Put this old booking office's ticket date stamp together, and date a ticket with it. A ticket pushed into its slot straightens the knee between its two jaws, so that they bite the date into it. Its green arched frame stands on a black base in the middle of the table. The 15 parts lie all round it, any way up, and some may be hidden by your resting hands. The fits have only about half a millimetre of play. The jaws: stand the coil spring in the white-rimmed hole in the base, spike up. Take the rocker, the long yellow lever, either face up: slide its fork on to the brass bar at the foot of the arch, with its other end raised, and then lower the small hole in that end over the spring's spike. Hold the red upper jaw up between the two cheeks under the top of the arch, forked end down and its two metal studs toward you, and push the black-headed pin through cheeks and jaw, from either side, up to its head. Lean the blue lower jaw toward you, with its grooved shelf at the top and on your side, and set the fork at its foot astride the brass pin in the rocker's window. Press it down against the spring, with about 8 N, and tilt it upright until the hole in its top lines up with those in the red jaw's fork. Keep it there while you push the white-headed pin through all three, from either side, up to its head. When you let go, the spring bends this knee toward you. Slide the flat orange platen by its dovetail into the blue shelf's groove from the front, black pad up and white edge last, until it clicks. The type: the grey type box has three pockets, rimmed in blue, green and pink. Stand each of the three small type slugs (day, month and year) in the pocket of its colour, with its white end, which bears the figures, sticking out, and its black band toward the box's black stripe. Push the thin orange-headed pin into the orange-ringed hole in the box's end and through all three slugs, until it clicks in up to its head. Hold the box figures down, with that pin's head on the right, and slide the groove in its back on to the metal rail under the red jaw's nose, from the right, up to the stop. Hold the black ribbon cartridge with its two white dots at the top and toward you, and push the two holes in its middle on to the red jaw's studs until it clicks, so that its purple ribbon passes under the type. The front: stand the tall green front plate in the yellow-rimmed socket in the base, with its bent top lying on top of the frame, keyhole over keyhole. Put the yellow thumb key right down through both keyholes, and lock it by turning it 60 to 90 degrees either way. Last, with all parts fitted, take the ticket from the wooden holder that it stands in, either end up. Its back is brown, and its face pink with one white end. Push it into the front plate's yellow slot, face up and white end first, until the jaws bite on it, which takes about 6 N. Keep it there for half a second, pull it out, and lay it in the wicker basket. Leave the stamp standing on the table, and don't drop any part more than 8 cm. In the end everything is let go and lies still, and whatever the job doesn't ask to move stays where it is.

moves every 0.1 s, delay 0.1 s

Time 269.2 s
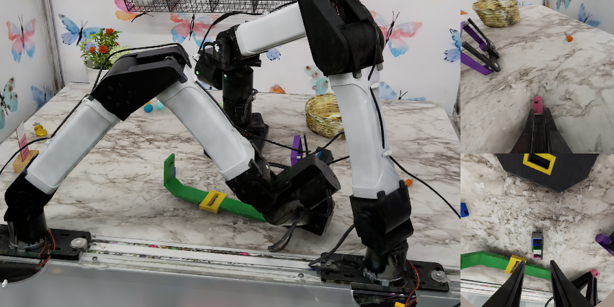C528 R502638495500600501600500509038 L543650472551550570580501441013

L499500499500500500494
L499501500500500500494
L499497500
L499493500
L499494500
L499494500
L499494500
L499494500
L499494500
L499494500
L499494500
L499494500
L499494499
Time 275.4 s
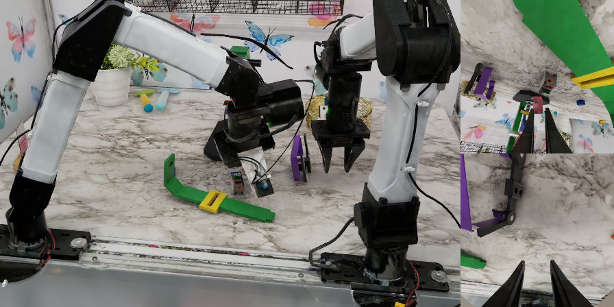C528 R552638488500600501600500508038 L505634489502584554405519474013

L493507501495511515490
L493510500495511515490
L493512499495509514490
L493514500496507513490
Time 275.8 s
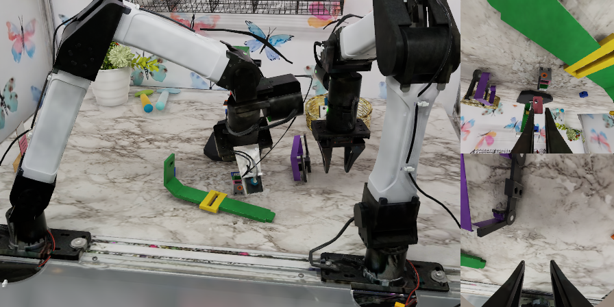C528 R552638488500600501600500508038 L504633490500585552402509485013

L494514500496504510490
L495513499497503508490
L497512499497501506490
L497511499497501505490
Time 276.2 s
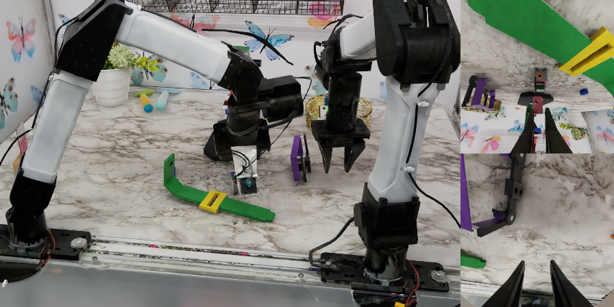C528 R552638488500600501600500508038 L503634490498586551401504489013

L497511499497500505490
L497511499497500505490
L498510500498500505490
L498506500499500503490
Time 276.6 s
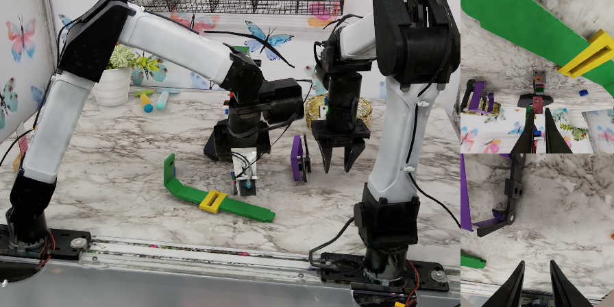C528 R552638488500600501600500508038 L503636490496586550401501490013

L499502499
hold
hold
hold
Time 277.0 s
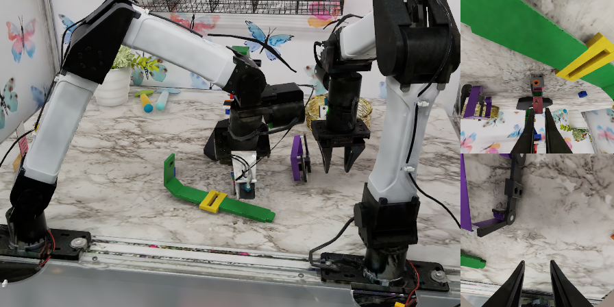C528 R552638488500600501600500508038 L503637490494587549401499490013

hold
L500500501
L500501501
L500503502
L500505502
L500505502
L500506502
L499507501
L499508501
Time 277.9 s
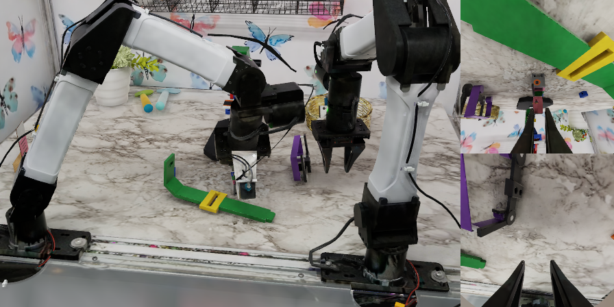C528 R552638488500600501600500508038 L503637490494587550401499490013

L498508501
L498509501
L497509501
L497510501
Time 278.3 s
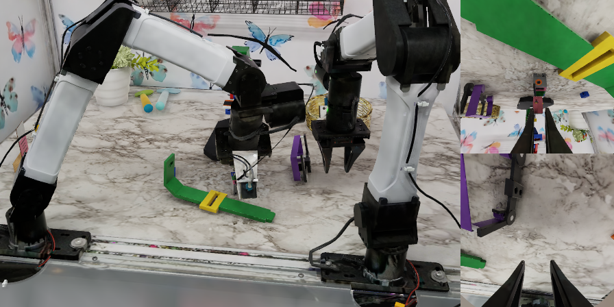C528 R552638488500600501600500508038 L503637490495587550401500490013

L496510500
L496510500
L496510500
L496509501
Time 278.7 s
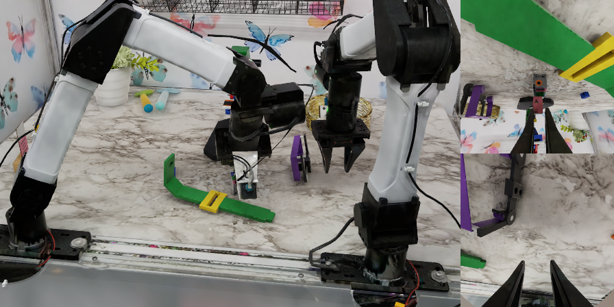C528 R552638488500600501600500508038 L503637490495587550401500490013

L497508501
L499505501
L500502500
L500501500
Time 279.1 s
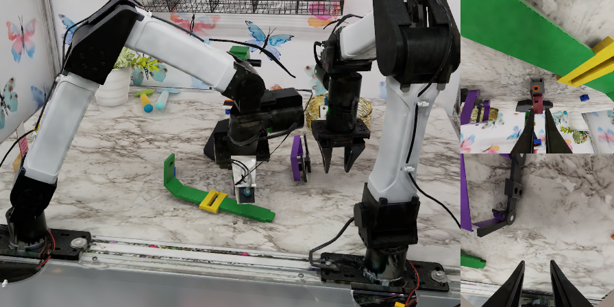C528 R552638488500600501600500508038 L503640491494587550401499490013

L500501500
hold
L500501500
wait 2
L500502500
L499503500
L499504500
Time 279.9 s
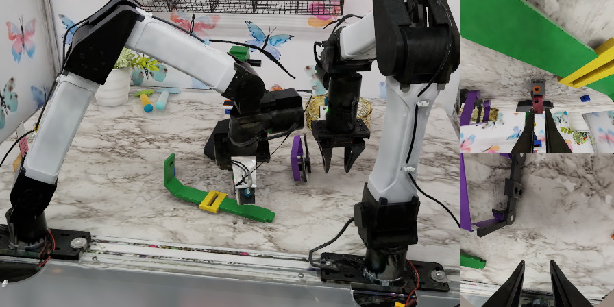C528 R552638488500600501600500508038 L503640491494587550401499490013

L500504500
L501503500
L501504500
L500504500
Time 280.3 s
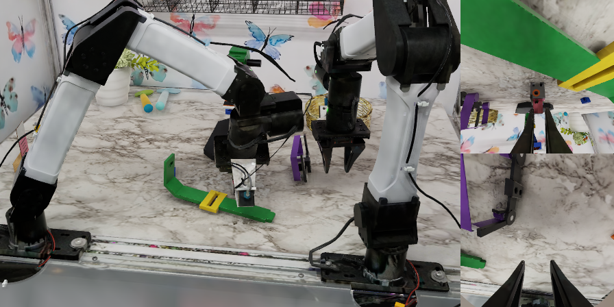C528 R552638488500600501600500508038 L502641491494587549401499490013

L500504500
L501504500
L501502500
hold
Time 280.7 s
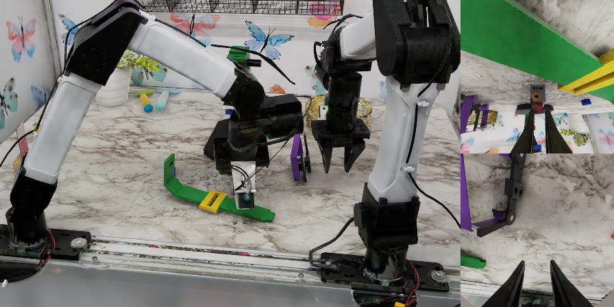C528 R552638488500600501600500508038 L502643490494587549401499490013

hold
hold
L501500500500500499526
L501499499500500499526
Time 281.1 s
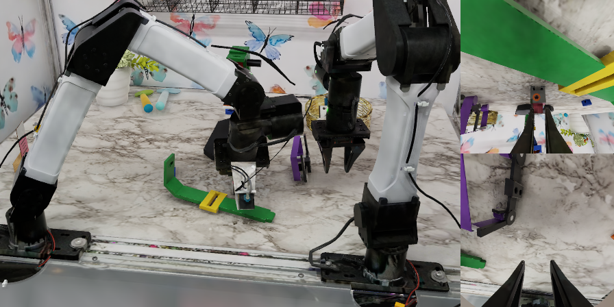C528 R552638488500600501600500508038 L503643491494587549401499490015

L501499499500500500520
L501498499
L501495497
L501492495
L501484491
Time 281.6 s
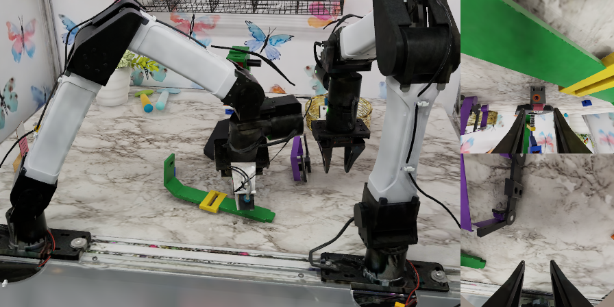C528 R552638488500600501600500508038 L502643490494587549401499490037

L502476488
R490493502501500500500 L497474483
R480486503502500500500 L489475480
R468481505504501500500 L477478479
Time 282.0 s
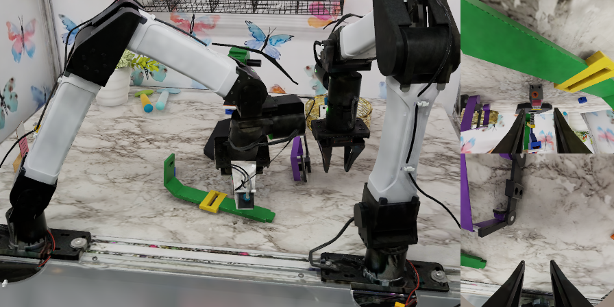C528 R551637488500600502600500509038 L502641488492587549401497490037

R462480504504502501500 L469480478
R462482503503504500500 L468483478
R462485503502505500500 L469487478501499497500
R461488504502505500500 L470490479501499497500
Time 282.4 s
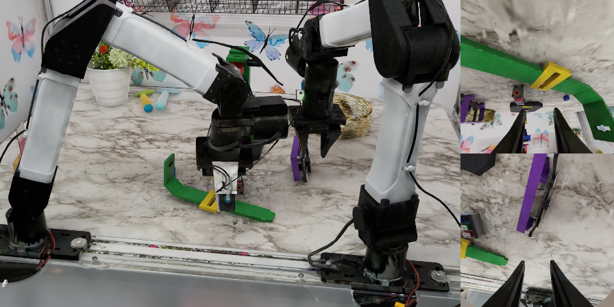C528 R538630491499600508599500511038 L493638481492587549401496491037

R461491503502506499500 L470492480501499497500
R461493504502506499500 L472492481501498496500
R460494506503506499500 L473494481501498495500
R461495506503506499500 L473494481501498495500
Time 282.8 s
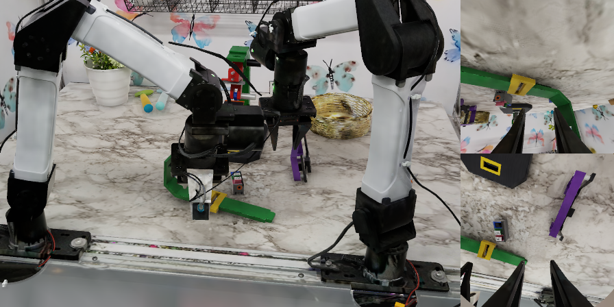C528 R524627493498599510599501510038 L482638475491587549401494491037

R460496507503506499500 L477495484500498495500
R460498507504505500500 L481495486500498495500
R460499507504505500500 L484495487500498496500
R460501507504505499500 L487496489500499496500
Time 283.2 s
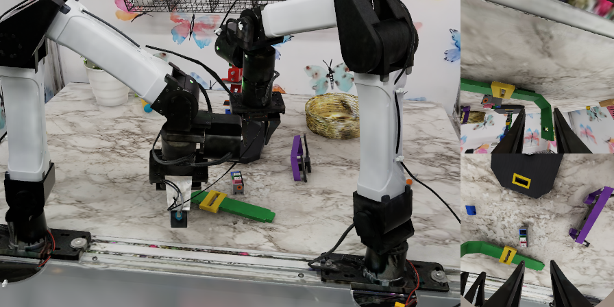C528 R509626495498599513600501509038 L473638470491586550401496491037

R459502509504505499500 L490496491500499496500
R460503509504505499500 L491495493500499497500
R461506509504505499500 L496494494500499497500
R461507509504505499500 L498494496500499497500
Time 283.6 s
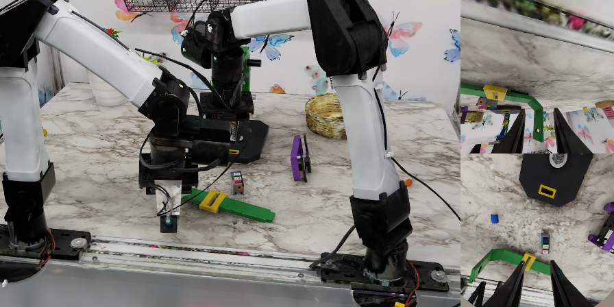C528 R495627498498599516600501507038 L470639468492586550401496491037

R461508509505504499500 L498494497
R462512509505504499500 L498494497
R465514509505504499500 L498494498
R469515509505504499500 L499494498
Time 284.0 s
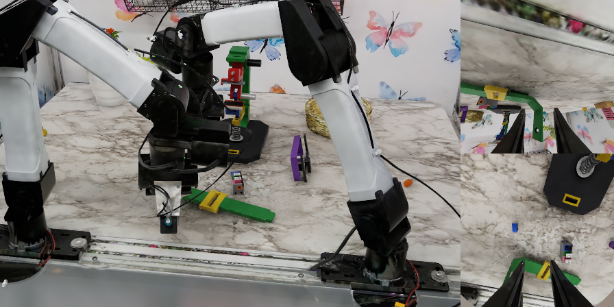C528 R481629501498598520600501506038 L470639467493586550401497490037

R477512508504504499500 L498495498
R482511508504504499500 L498498498
R485510508504503499500 L498500499
R487511507504503499500
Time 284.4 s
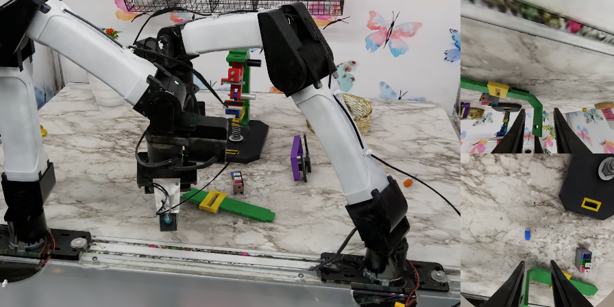C528 R473634503498597523600501503038 L470637467494586550401499490037

R489511505504502499500
R490510504504502499500
R492506504504501500500
R491506506504501500500
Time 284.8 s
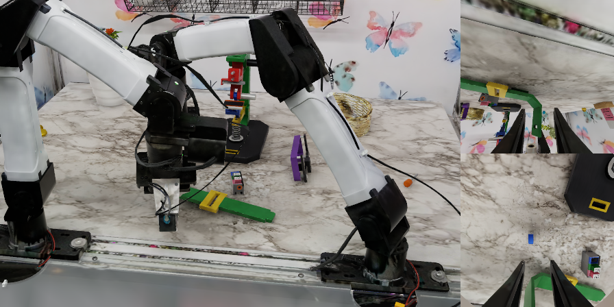C528 R471637503500597523600499502038 L470637467494586550401499490037

R491507506503501500500
R491509506503501500500
R492509505
R494506504
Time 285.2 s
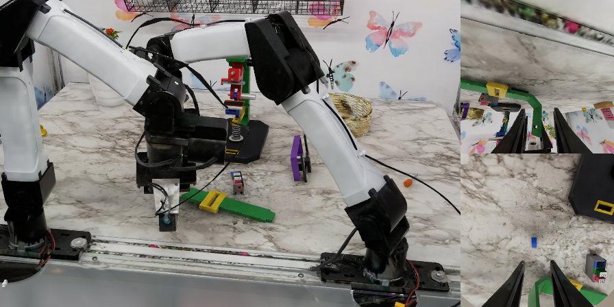C528 R469638504500597524600499502038 L470637467494586550401499490037

R494503503503501501500
R495502503503501501500
R496502503503501501500
R497502502
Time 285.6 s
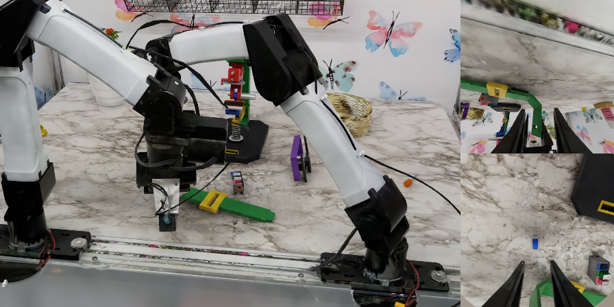C528 R468639505500597524600500502038 L470637467494586550401499490037

R497502502
R498503501
R500503500
R501503499
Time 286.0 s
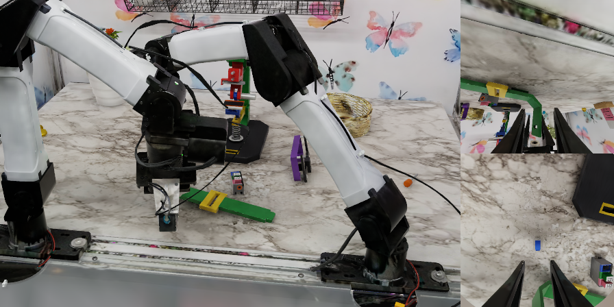C528 R467639506499596527600501501038 L470637467494586550401499490037

R502503499
R502502499
R501501499
hold
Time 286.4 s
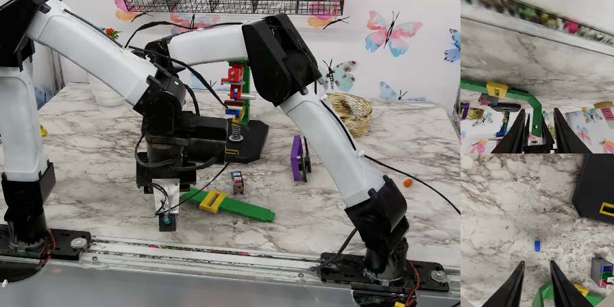C528 R467639506499596527600500501038 L470637467494586550401499490038

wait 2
R501499501499496499500
R502498502498492500500
R502497502496485500500
R502497501495479501500
R502495501494474502500
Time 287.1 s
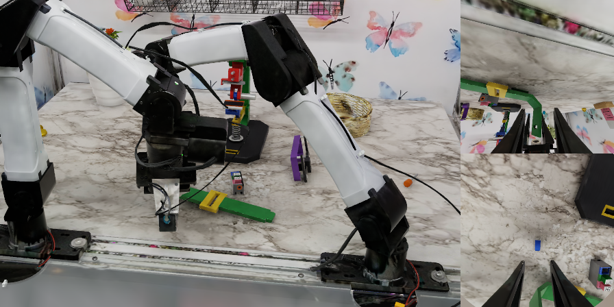C528 R467640505499597526600499508038 L470637467494586550401499490038

R502493502495472503500
R500488503496471505500
R497484503497470507500
R496481503498470509500
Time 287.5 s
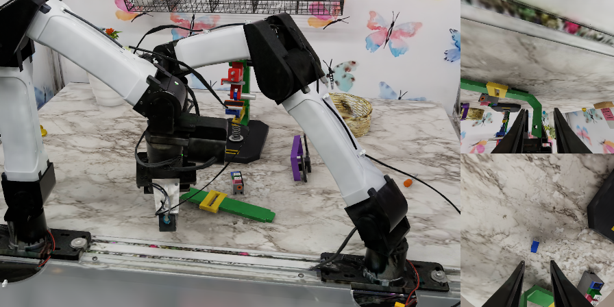C528 R470643505495598518595499531038 L470637467494586550401499490038

R496478504499470510500
R496478504500470511500
R495479504501470511500
R495481503502469511500
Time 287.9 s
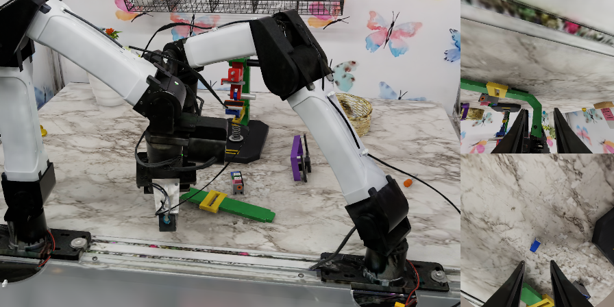C528 R470643506488599512584504554038 L470637467494586550401499490038

R495481503503469512500
R495481504504469513500
R494480505504470513500
R493480505505470514505
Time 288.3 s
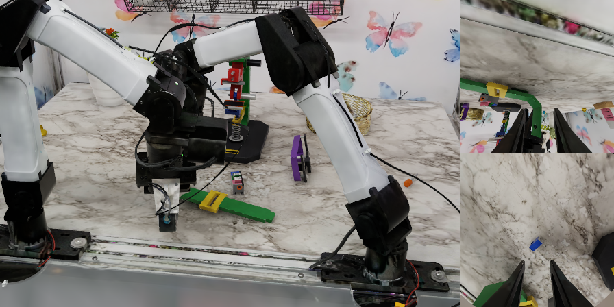C528 R472644506480598506566508574038 L470637467494586550401499490038

R492480505506470515505
R493482503506470515500
R492480504507470515500
R492480504508470516500
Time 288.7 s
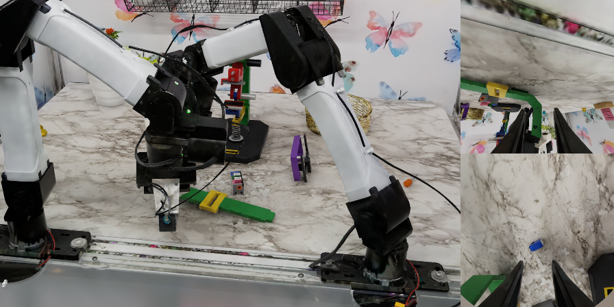C528 R472645507472596502545511589042 L470637467494586550401499490038

R492480504509471516500
R492480503509471517500
R491480504510471517500
R490479503510474517500
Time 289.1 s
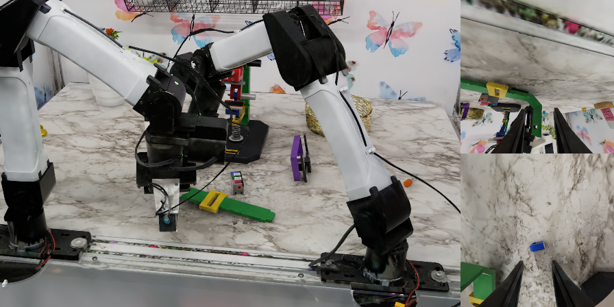C528 R472646507464593498521510597042 L470637467494586550401499490038

R490479502509477516500
R490478502508482514500
R490478503507486513500
R492478503505490511500
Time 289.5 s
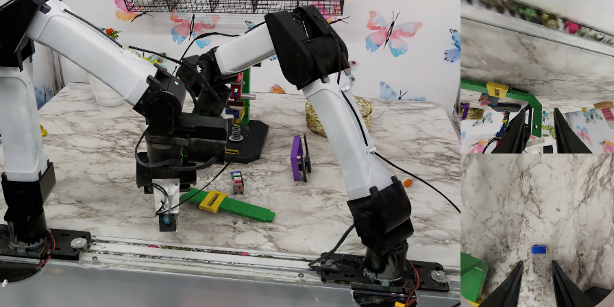C528 R471647508458591496502505600042 L470637467494586550401499490038

R493478502503493510500
R494478502502495509500
R494478501502497508500
R495478502502497508500
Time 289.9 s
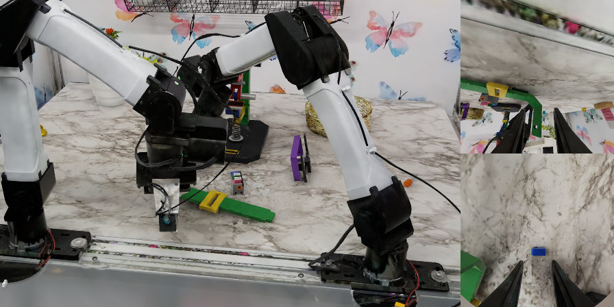C528 R471647508456590495497503600042 L470637467494586550401499490038

R495478501502497507500
R496480502502498507500
R497487501501499505500
R498495500
